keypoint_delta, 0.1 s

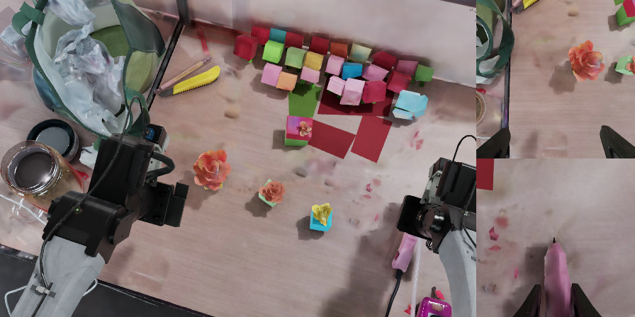R 347 892 220, 11 94 31, 95 0 -32, 32. L -142 763 237, 14 89 44, 96 -1 -28, 92. Camera 953, 0 93 36, 100 0 0

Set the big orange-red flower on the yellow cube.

R499502499471500508528500489 L500500500504500499496500501
